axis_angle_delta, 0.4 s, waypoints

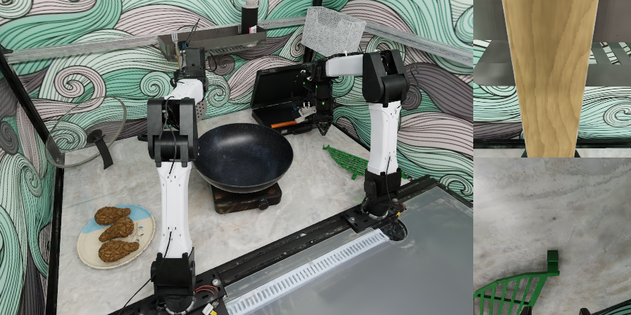R 341 -372 88, -13 -14 -98, 74 -67 0, 30. L 612 79 283, 97 -1 -26, 0 -100 3, 22. Camera -291 292 665, 70 -32 -64, -42 -91 -1

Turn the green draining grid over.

right position: 0.0 -0.6 -4.3; rotation: -0.01 -0.97 0.22 2.6; gripper: 3.1
left position: -1.1 0.0 -0.1; rotation: 0.64 0.73 0.22 1.4; gripper: 4.6
